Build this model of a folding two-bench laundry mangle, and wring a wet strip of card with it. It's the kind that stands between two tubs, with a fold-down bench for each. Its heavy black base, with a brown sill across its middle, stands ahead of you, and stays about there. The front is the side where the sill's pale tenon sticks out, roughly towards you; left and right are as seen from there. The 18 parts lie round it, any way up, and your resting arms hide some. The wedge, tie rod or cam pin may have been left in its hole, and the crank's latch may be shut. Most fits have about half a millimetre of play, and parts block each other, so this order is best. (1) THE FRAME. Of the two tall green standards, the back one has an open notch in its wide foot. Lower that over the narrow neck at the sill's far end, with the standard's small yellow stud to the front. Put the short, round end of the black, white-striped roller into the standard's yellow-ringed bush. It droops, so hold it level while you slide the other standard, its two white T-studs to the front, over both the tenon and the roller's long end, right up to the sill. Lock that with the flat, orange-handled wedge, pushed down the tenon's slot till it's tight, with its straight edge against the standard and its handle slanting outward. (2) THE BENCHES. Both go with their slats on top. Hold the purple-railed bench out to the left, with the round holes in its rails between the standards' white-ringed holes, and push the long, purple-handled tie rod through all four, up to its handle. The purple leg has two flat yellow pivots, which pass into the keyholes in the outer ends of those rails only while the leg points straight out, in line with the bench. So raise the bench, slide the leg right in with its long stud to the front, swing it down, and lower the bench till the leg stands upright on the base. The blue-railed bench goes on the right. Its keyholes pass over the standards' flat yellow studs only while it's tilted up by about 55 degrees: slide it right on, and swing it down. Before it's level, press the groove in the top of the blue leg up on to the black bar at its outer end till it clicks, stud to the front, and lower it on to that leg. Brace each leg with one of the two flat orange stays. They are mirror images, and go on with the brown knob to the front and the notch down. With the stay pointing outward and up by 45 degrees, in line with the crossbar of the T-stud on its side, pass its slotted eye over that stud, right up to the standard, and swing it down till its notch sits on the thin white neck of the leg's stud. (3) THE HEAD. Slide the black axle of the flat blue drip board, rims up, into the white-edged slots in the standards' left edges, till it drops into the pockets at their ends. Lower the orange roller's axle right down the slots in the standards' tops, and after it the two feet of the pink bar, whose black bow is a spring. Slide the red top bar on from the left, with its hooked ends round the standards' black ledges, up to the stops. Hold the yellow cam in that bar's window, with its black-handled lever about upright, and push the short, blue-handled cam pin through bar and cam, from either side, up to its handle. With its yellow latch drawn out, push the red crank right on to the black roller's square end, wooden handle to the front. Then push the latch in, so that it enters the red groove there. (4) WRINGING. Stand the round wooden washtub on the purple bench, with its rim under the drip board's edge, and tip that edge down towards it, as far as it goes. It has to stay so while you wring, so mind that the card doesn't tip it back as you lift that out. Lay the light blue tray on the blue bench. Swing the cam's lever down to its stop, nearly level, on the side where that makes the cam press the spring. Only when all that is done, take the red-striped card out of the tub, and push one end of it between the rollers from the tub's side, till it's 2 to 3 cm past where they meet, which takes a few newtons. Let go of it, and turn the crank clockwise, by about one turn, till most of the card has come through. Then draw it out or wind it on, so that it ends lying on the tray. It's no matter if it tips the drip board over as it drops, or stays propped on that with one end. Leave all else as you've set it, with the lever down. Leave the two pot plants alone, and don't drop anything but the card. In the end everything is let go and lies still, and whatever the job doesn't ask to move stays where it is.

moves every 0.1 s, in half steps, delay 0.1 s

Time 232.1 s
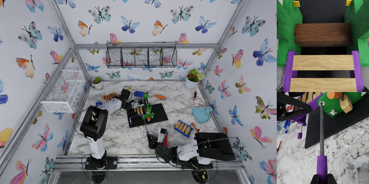C551 R517709321448535578569571514013 L499705368561579512519500402083

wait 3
R500502494
R501502488498498498490
R502500490
R500500498
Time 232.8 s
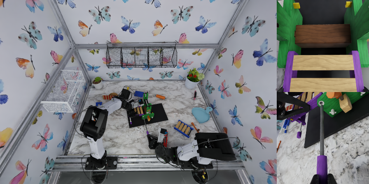C551 R517709320448535578569571514013 L499705368561579511519500402083

R500502508
R497504512
R496504508
R494506502
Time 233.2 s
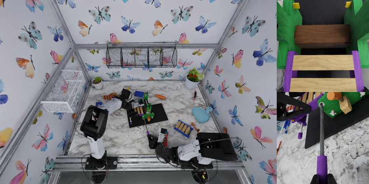C551 R518708321449535578569571513013 L499705368561578511518500402083

R492506498
R492506498
R494506498
R496504500
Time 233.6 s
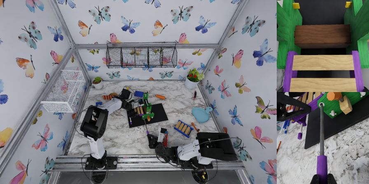C551 R517708321448536578569571513013 L499705368561578511518500402083

hold
hold
hold
hold
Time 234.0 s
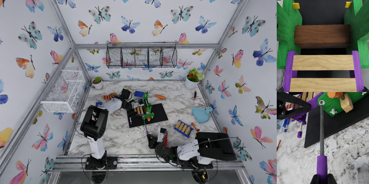C551 R517709321448536577569571514013 L499705368561578511518500402083

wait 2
R502500494498500500490
R503502488496498500490
R505502486
R504500496
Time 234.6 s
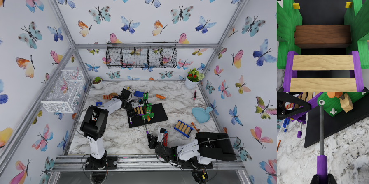C551 R517709321448537577569571513013 L499705368561578511518500402083

R502498502
R502498506
hold
hold
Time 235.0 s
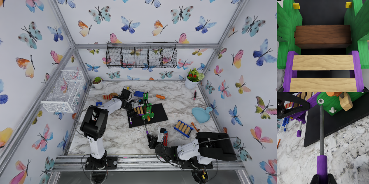C551 R517709321447537576569571513013 L499705368561578511518500402083

hold
R500496498
R500496498
hold
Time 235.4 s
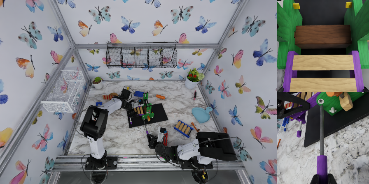C551 R517709321447538576569571513013 L499705368561578511518500402083

hold
hold
hold
hold
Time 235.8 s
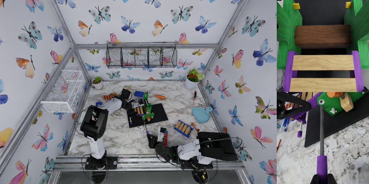C551 R517709321447537576569571513013 L499705368561578511518500402083

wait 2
R500498506
R497498512
R497498516500498502490
R493498518
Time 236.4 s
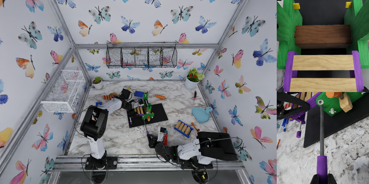C551 R517709322447538576570571513013 L499705368561578511518500402083

R493496514
R493496514
R493496512
R493496512
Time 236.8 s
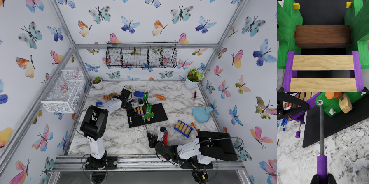C551 R517709322447538576570570514013 L499705368561578511519500402083

R493494512
R495496512
R493496512
R495496512
R496496502
R498498494
R499498486
R499500482
R503500482
R506500498
R508500510500506502490
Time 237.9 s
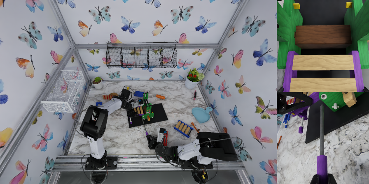C551 R516709319445538574569571515013 L499705368561578511519500402083

R509502518500506500490
R507502514
R504500508
R500502502
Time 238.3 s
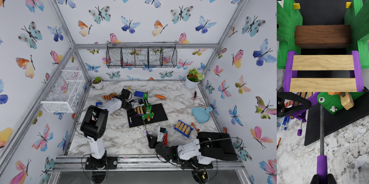C551 R516709321446538575569571513013 L499705368561578511519500402083

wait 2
R500500508
R499500514
R497500512
R493500512
R491498514
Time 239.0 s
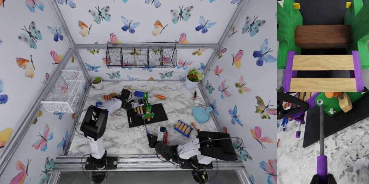C551 R517709322447539575570571513013 L499705368561578511519500402083

R491498514
R491498514
R493498514
R493498514
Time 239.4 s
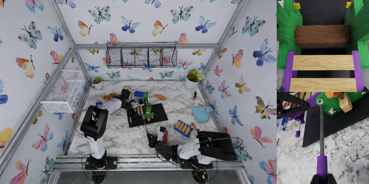C551 R517709322447539575570570514013 L499705368561578511519500402083

R493498514
R493498514
R493498514
R493498514
R496496504
R500494494
R501494488498500504490
R503492484
R507494482496500504490
R509498486
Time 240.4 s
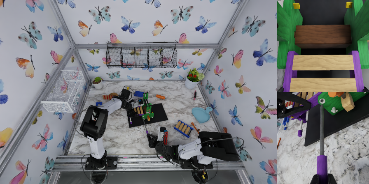C551 R516708321445538574569571514013 L499705368561578511519500402083

R510504500
R510508510
R507508514
R506508510
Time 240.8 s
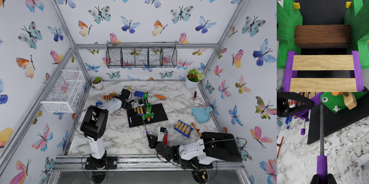C551 R516707320445538574568572513013 L499705368561578511519500402083

R504508504
R502508500
R502508500
R502508500
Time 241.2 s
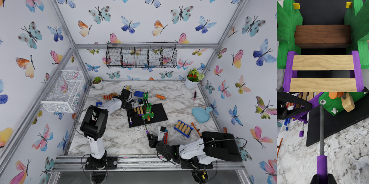C551 R517707321445539574568572513013 L499705368561578511519500402083

R502508500
R502506500
R502504500
hold
hold
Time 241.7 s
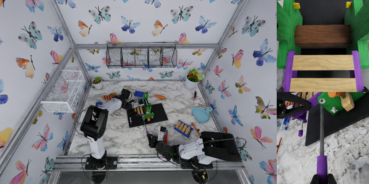C551 R517708321445539574569572513013 L499705368561578511519500402083

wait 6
R502500494500498500490
R503500488498496498490
R503500484
R498496494
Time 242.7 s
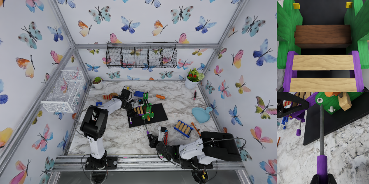C551 R518709321446540574569571513013 L499705368561578511519500402083

R498496502
R498496510
R498496508
R498494504
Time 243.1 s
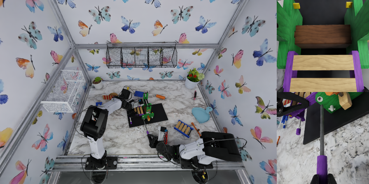C551 R518709321445541573570571513013 L499705368561578511519500402083

R496494500
R494494498
R496494500
R496494500
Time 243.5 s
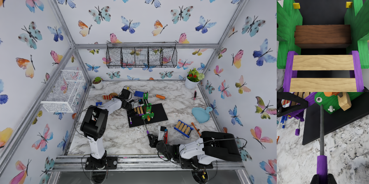C551 R518709321445541573570570513013 L499705368561578511519500402083

R496494500
R496494500
R496494500
R496494500
R496494500
R496494500
R498494500
R498494500
R498494500
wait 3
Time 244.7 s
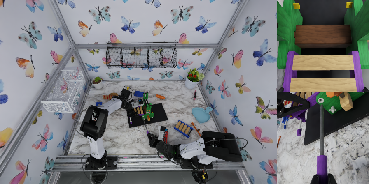C551 R517708321444540573569571513013 L499705368561578511519500402083

hold
R498500506
R496500510
R495502512502502500490
R493504514
R495504512
R495504512
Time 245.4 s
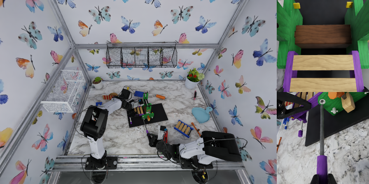C551 R517708322444540573569571514013 L499705368561578512519500402083

R495502512
R496502510
R496502510
R495502512
R495502512
R496502510
R505492516504508504490
R513482523508516506490
R515480525508516506490
R515480527510518506490
R513482525508518506490
R511484523508518506490
R509486520508516506490
R507488518508516504490
R505490516506512504490
R504494510504510502490
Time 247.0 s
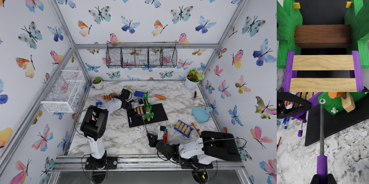C551 R517708322445540573569571514013 L499705368561578511519500402083

R502498506502506502490
R502498506502506502490
R502498508502506502490
R502498508502506502490
R502498508502506502490
R502498506502506502490
R502498506502506502490
R502498506502506502490
R502498506
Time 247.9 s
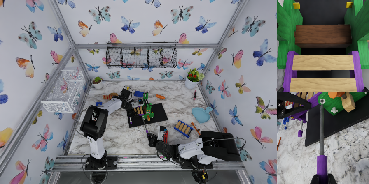C551 R516708322445539574569571514013 L499705368561578511519500402083

R504498506
R504496506
R504496506
R504498506
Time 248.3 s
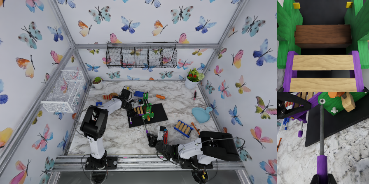C551 R516708322445539574569571513013 L499705368561578511519500402083

R502500498
R500504492504504500490
R501506486506504500490
R503506486504504500490
R503508486504504500490
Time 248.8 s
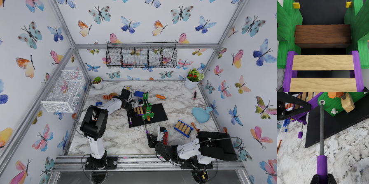C551 R516708322447537576568572513013 L499705368561578511519500402083

R503512486504504498490
R500514492
R500512502
R500508504
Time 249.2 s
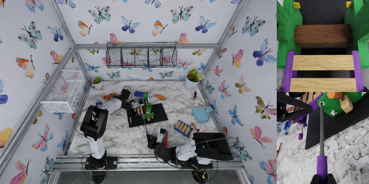C551 R516708321449534579568572513013 L499705368561578511519500402083

R500510498498496496490
R502514494498494494490
R502514494498494492490
R502514494498494492490
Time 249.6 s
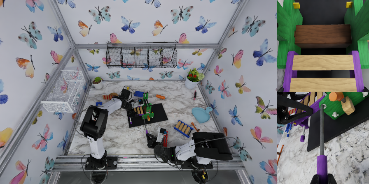C551 R515708322449533580567573512013 L499705368561578511519500402083

R502514494498494492490
R502514494498494492490
R502514494498494492490
R502514494496494494490
R504512494496496494490
R504512494498496496490
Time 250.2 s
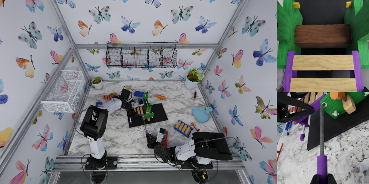C551 R515708322449534579568572513013 L499705368561578511519500402083

R506508496
R504504498
hold
R498496500
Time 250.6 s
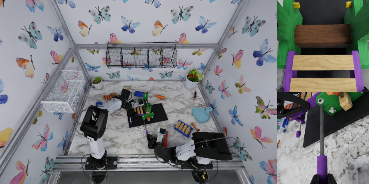C551 R516710321448536578570571514013 L499705368561578511519500402083

R498496500
R498496500
hold
hold
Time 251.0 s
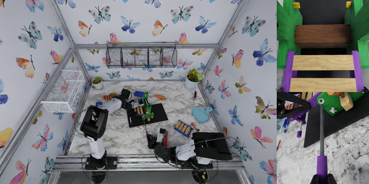C551 R516710321448535578569571514013 L499705368561578511519500402083

hold
hold
hold
L498500500
L496502502
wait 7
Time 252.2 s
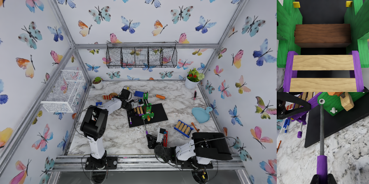C551 R516710321448535578569571514013 L499705368561578511519499402083

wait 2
R500500506
R499500512
R497498516
R495496518
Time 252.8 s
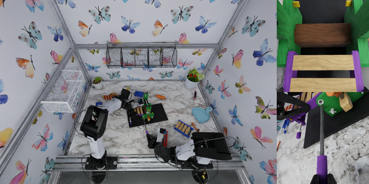C551 R516710322449535578569571513013 L499705368561578511518499402083

R493496512
R491496512
R491496512
R491494512
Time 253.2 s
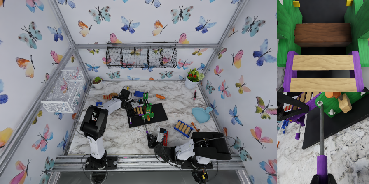C551 R516710322449535578570570514013 L499705368561578511519499402083

R491494512
R491494512
R491494512
R491494512
R494492502
R496488494
R500486498500502504490
R502484502500504506490
R504486506500504506490
R504488506500504506490
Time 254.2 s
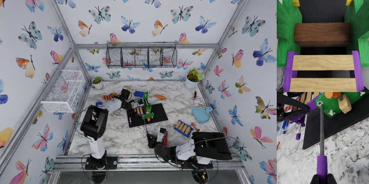C551 R517710322449535578569571513013 L499706368561578511519499402083

R502488504502504502490
R500490502
R500490502
R498490504502504500490
R498488504
R498486506502504504490
R498484506502504506490
R498482506500504508490
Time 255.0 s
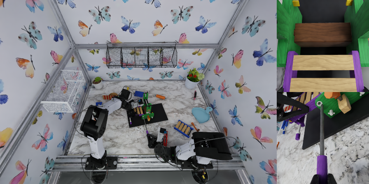C551 R517710322449536578570570513013 L499706368561578511519499402083

R498480504502504508490
R500480504502504506490
R502480504
R504482506502504502490
R504486506
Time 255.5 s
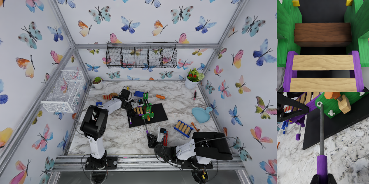C551 R517709322449535578569571513013 L499706368561578511519499402083

R504490506502504500490
R502492504
R500494504502504504490
R498494504502504506490
R496494504502504510490
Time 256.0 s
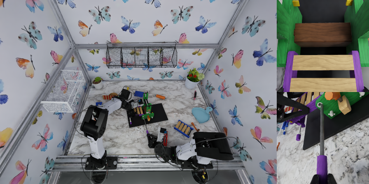C551 R517709322449535579569571513013 L499706368561578511519499402083

R494490504502502508490
R494488504500502506490
R494484504500502502490
R494480504502502498490
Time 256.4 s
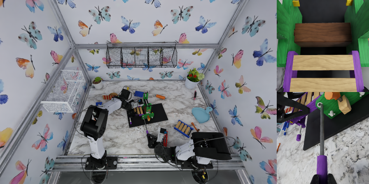C551 R517709322449534579569571513013 L499706368561578511519499402083

R498480504
R500480506502502498490
R504482506502502502490
R504486506502502506490
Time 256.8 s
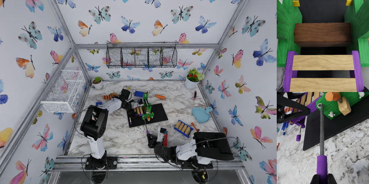C551 R517709322450535579570570513013 L499706368561578511519499402083

R504490506500502508490
R506494506499502512490
R500496506500502508490
R496498506
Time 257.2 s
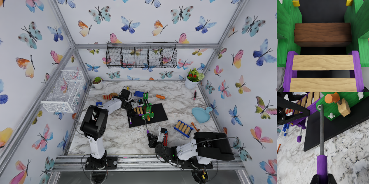C551 R518708322450534579569572513013 L499706368561578511519499402083

R492496504500502502490
R492494504500502498490
R492492504
R494492504500502500490
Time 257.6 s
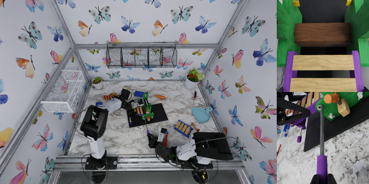C551 R517709322450534580569572513013 L499706368561578511519499402083

R494492504
R494492504
R494492504
R494492504
R494492504
R494492504
R494492504
R494492504
R496492496498498502490
R498494490
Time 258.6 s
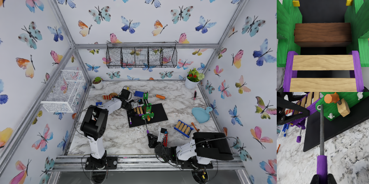C551 R517709322450534580569571513013 L499706368561578511519499402083

R499496484496496500490
R501496482
R498496492
R498496504
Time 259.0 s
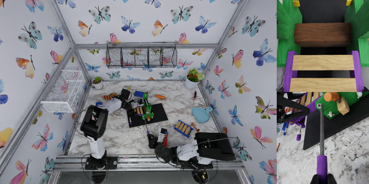C551 R518709321450535579569571512013 L499706368561578511519499402083

R498498510
R496496506
R494496502
R492496498500494502490
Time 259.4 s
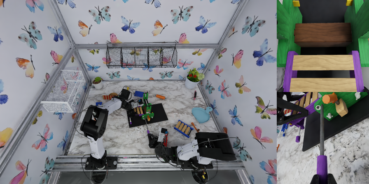C551 R518708322451535580570571511013 L499706368561578511519499402083

R490496498500494502490
R492496498500494502490
R494498498
R496498498
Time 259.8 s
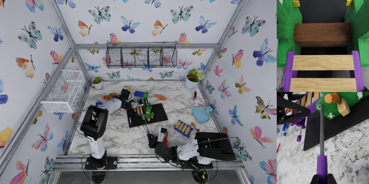C551 R517708322450535579569571512013 L499706368561578511519499402083

hold
hold
hold
hold
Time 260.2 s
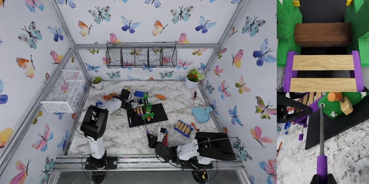C551 R517708322448535578569572513013 L499706368561578511519499402083

hold
R502502506
R501500512
R499500516
R497500514
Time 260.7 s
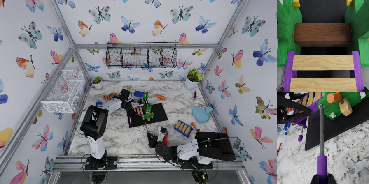C551 R517708322448535578569571514013 L499706368561578511519499402083

R497500514
R497500512
R495500512
R495500512
